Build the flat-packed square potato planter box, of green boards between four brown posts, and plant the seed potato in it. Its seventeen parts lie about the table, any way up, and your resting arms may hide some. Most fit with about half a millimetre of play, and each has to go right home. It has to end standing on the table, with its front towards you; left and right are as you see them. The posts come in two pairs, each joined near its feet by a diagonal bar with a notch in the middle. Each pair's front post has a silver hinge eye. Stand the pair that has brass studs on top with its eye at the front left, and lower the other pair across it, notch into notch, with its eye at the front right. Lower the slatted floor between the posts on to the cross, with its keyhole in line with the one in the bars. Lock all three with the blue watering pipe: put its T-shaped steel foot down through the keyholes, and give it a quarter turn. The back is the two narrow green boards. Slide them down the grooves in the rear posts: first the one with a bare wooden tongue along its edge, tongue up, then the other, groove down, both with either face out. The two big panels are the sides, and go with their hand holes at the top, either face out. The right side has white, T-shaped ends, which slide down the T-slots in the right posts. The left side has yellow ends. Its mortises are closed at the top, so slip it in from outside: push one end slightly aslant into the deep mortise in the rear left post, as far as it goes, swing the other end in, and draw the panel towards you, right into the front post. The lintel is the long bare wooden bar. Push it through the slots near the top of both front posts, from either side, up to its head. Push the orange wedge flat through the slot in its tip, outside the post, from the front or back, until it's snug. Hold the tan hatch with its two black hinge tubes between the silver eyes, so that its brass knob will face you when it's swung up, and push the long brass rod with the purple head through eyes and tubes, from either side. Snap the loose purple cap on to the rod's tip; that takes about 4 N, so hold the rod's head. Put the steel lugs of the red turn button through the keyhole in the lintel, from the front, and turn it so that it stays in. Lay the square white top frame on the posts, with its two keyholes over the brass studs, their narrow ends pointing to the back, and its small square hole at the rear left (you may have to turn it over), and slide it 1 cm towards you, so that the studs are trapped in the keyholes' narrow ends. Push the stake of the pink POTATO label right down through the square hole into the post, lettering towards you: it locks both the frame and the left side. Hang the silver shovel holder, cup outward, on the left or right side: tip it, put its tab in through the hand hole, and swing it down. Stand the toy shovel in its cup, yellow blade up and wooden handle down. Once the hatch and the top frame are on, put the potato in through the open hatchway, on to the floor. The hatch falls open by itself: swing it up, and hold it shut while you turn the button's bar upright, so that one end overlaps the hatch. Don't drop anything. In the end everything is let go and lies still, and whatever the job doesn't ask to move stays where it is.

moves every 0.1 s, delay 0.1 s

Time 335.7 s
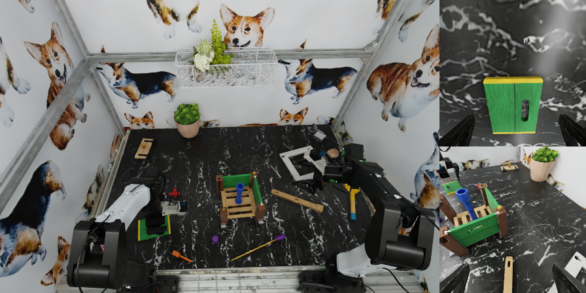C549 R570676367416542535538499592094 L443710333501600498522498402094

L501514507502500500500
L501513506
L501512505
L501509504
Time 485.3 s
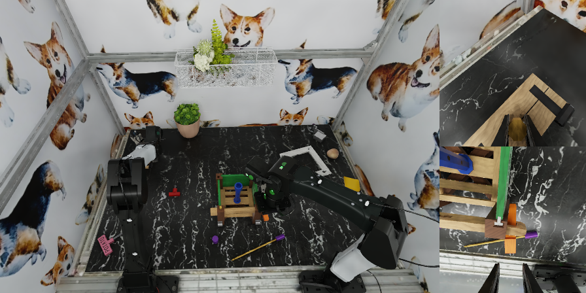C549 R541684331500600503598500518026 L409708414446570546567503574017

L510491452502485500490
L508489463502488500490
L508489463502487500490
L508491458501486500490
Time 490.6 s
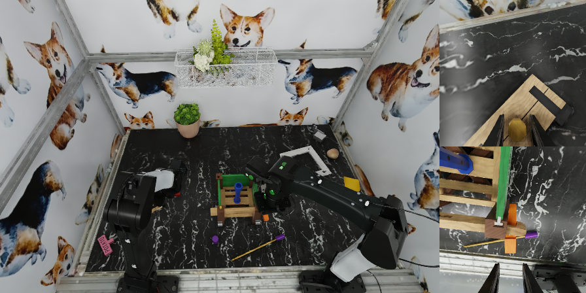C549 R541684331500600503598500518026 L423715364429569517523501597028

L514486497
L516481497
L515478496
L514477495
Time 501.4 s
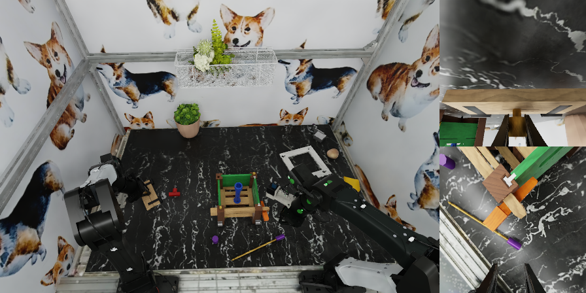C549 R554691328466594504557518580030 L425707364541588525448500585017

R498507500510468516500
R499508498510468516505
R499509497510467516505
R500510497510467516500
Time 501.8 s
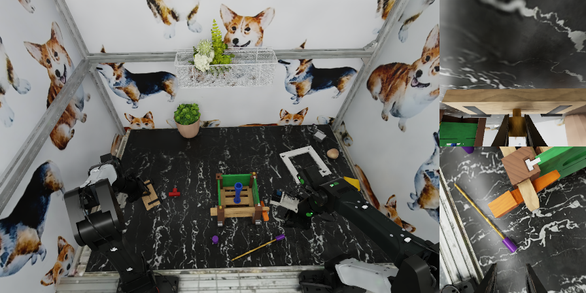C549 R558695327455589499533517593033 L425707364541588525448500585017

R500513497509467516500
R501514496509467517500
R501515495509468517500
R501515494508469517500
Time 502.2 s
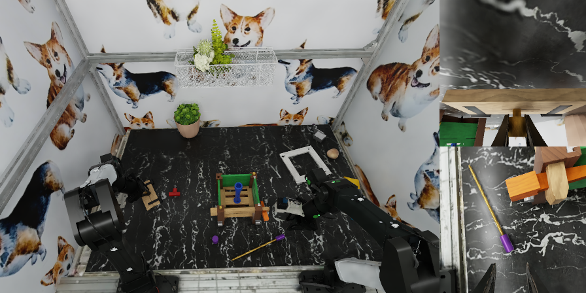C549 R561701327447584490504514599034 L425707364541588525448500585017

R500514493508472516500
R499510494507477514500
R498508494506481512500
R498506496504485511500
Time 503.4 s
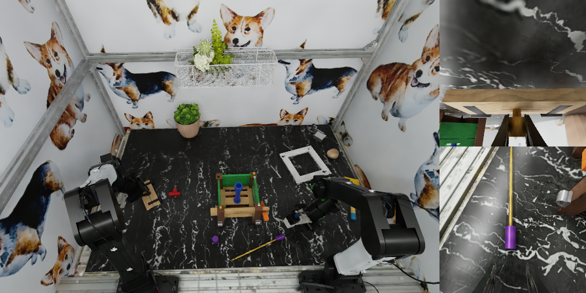C549 R564711326440576474460499592034 L425707364541588525448500585017

R496497497497501505500
R496497497497501505500
R496498496497501504500
R497498496497501503500
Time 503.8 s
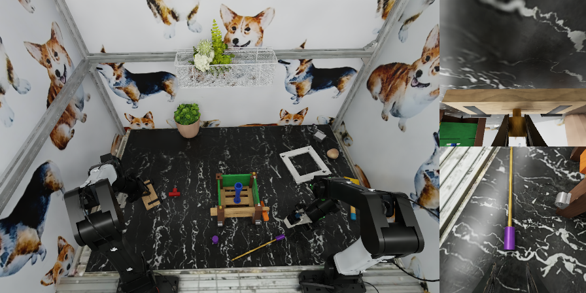C549 R564711326438574474460498591034 L425707364541588526448499585017

R498498496
R499499497
R500499497
R501500498
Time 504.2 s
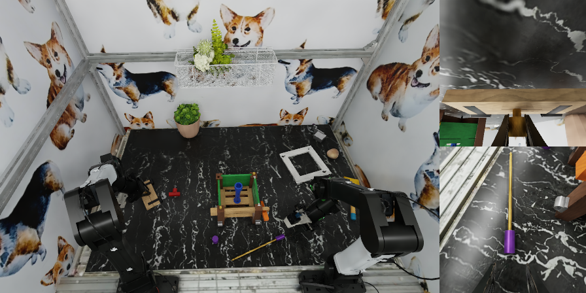C549 R563710326436572474460498592034 L425707364541588526448499585017

hold
hold
hold
hold
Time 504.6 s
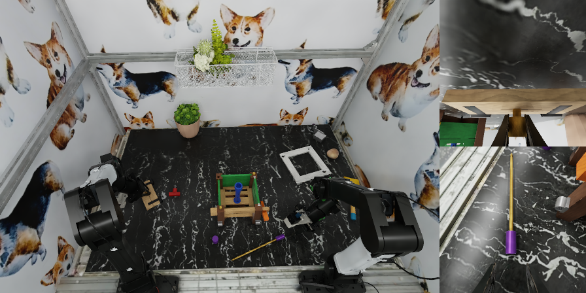C549 R563710325436572473460499592034 L425707364541588526448499585017

R495507498
R489513495500499499500
R490512498
R489512502
R489511507503502500500
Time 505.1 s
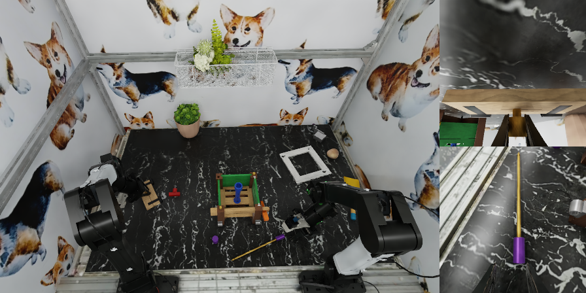C549 R561713322437572470459502591034 L425707364541588526448499585017

R491509506503501500500
R491508506503501500500
R491507507504502500500
R492506505503501500500
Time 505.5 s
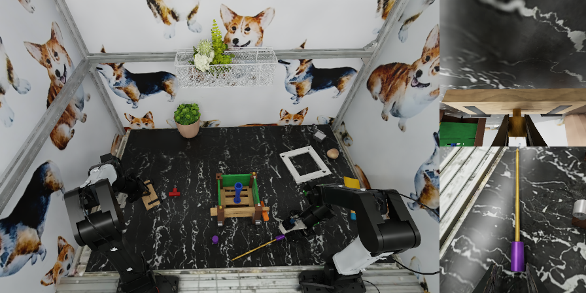C549 R559716322438573470459502591034 L425707364541588526448499585017

R492506505503501501500
R492505507503501501500
R492506505503501501500
R492506505
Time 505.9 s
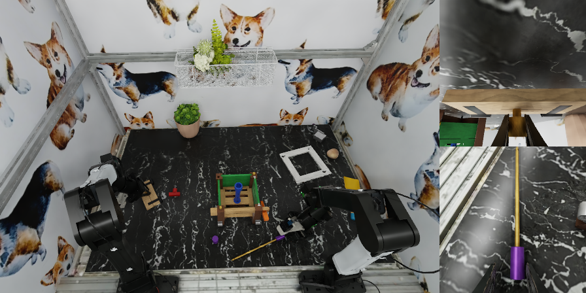C549 R558718321438573471459502591034 L425707364541588526448499585017

R491506505503501501500
R492505506503501501500
R493504506503501501500
R495502507503501501500
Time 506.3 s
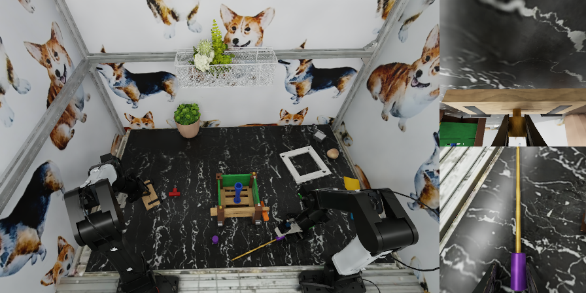C549 R557719320438573471459502591034 L425707364541588526448499585017

R496501507
R496501506
R496501506
R497501505
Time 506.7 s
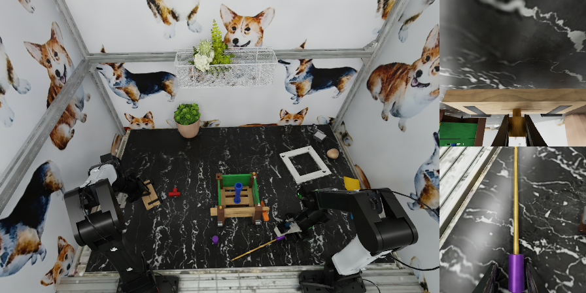C549 R556719321437573472460501592034 L425707364541588526448499585017

R499500504
R500500503
hold
hold
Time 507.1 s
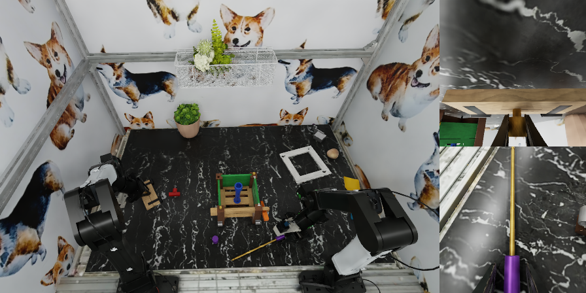C549 R555719322437573473460500592034 L425707364541588526448499585017

R500500501501500500466
R500500501501500500466
R501497501501500499485
R501493500500500499486
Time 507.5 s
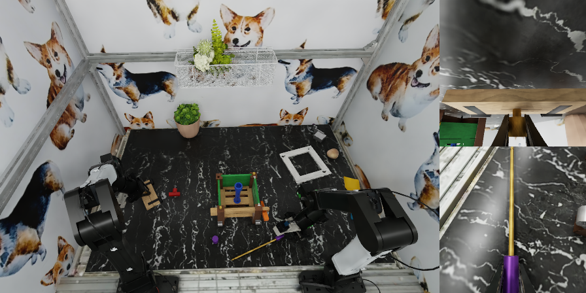C549 R555719322436572473460499592016 L425707364541588525448499585017

R501479499500500499486
R501465499
R501467499
R500477497
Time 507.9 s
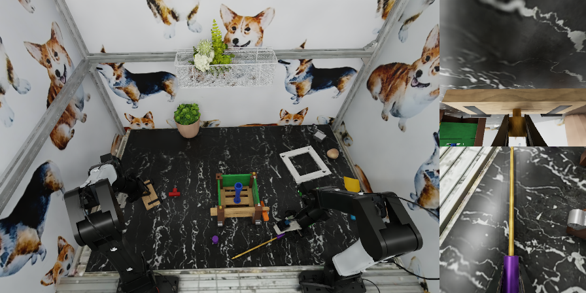C549 R555715323437573475460497592016 L425707364541588525448499585017

R501490492495500499490
R501494493496500499490
R501494495
R500494497
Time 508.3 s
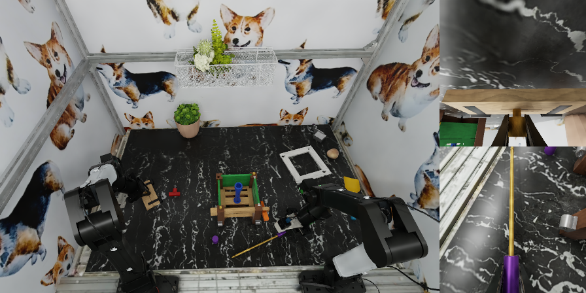C549 R555712323437573474460498592016 L425707364541588525448499585017

R500495498
R500495500
R500497501
R500498501
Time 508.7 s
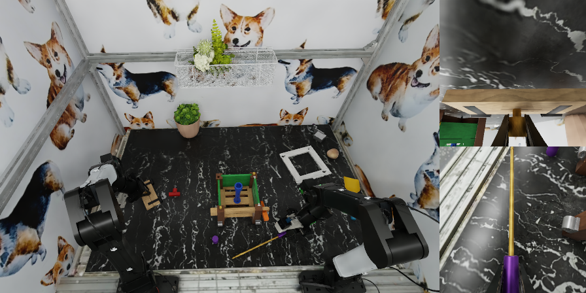C549 R556711322438573473460500592016 L425707364541588525448499585017

hold
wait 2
R512496509500500498490 L504486498501502502490
R524493517499499495490 L507471496502503503490
R534491522499499492490 L509458494503505505490
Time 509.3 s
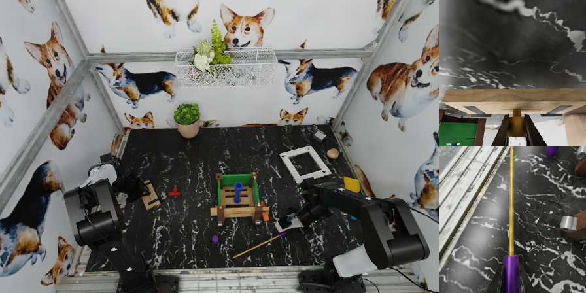C549 R557710323438574474460499592016 L425706364541588525448499585017

R529496512497497493490 L508460494503504505490
R531498503493498491490 L513461489504506507490
R535498501489500490490 L517466484503507509490
R540496506488502488490 L521466480503509511490
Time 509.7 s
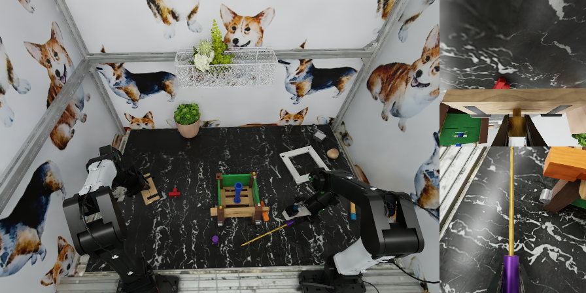C549 R566706332443578476462501593016 L428695365537589528453492588017

R544496507486504488490 L522467480505510513490
R545496502484504488490 L521471480506510515490
R543497497483505489490 L518477482506509514490
R544496494481505490490 L518482481505509515490
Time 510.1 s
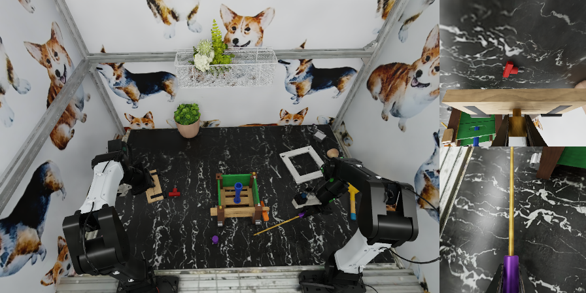C549 R579704339450583474471512595016 L437685361530590530465481592017

R544496493479506492490 L517486480505509515490
R540497492480505494490 L515489481505508515490
R537500490478507498490 L517488481507509516490
R535502487477509502490 L519487480508510519490
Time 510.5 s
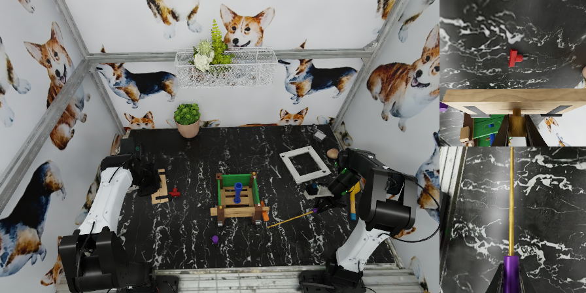C549 R592702342454583468482526595016 L445679356523592533480472594017

R522506485478512509490 L522487480509512521490
R508510483480513514490 L522487481511512521490
R483511480483513518490 L519489482511510522490
R464511480485513522490 L517491482512509522490
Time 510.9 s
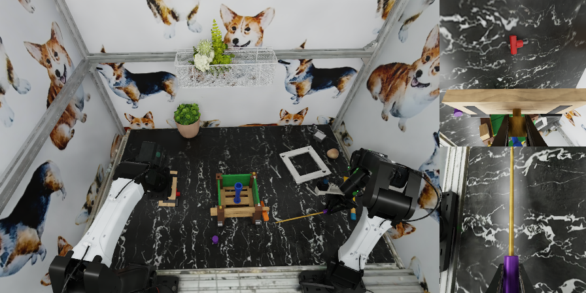C549 R601705341446575463494540591016 L457674350514592538504461592017

R466507483489510518490 L516491484513508522490
R478504490492507512490 L514492485513508522490
R489502497496504507490 L514492487514507522490
R492503496496503505490 L514493488515507522490
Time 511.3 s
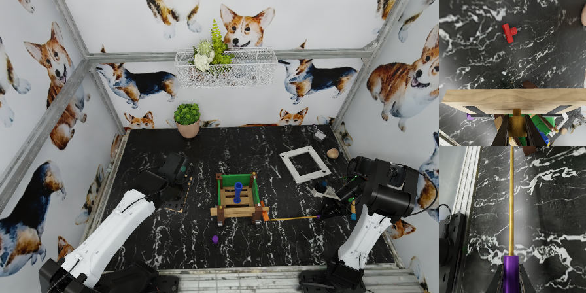C549 R594707337433565463496546588016 L468672344504589545529455585017

R493503494495502504490 L514493489515507522490
R494503493495501504490 L513494490516507522490
R495502493495501503490 L513496491516507522490
R497501495496500502490 L515494492517508522490
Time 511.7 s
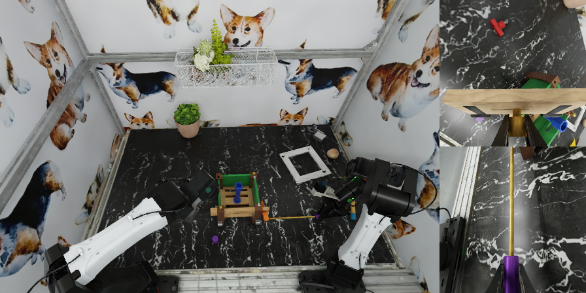C549 R593708337431562463496547588016 L479671337497584555551455573017

R498500497 L515493493518508521490
R499499498 L517492494518509521490
R499499498 L518491495519509520490
R499498498 L520490495519510519490
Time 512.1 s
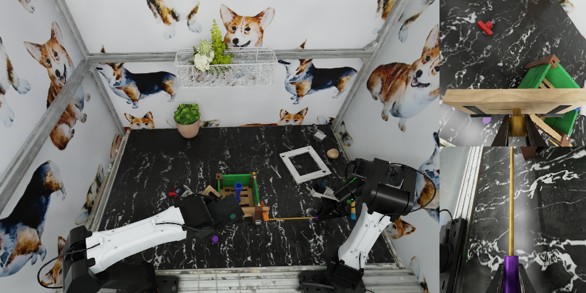C549 R592708337430561462496549587016 L489673332491576564571460558017

R499498498 L520492494519511519490
R500498498 L521492494519512519490
R500498498 L522494494520513519490
L523496494520513519490
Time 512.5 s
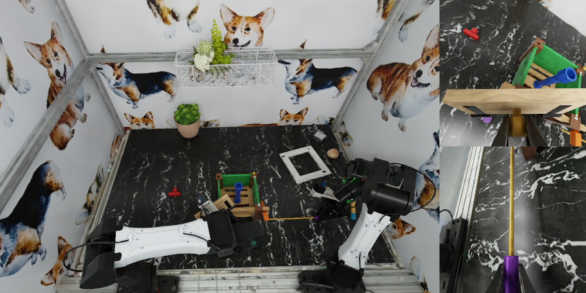C549 R592708336430561462496549587016 L499676326489567574586469541017

L524500494520514519490
L526502494519514519490
L526506494519515518490
L528510494518515517490
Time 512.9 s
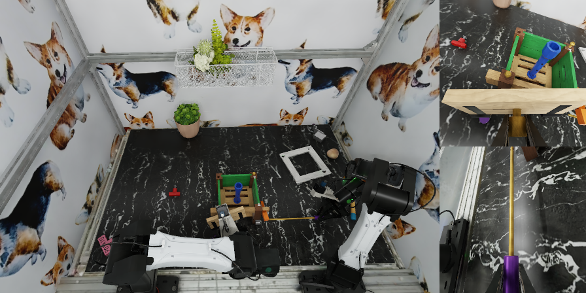C549 R592708336430560462495550587016 L508681321489556582596483524017

L521506498516512513490
L517512500514510510490
L514517501513509508490
L513523501513509508490
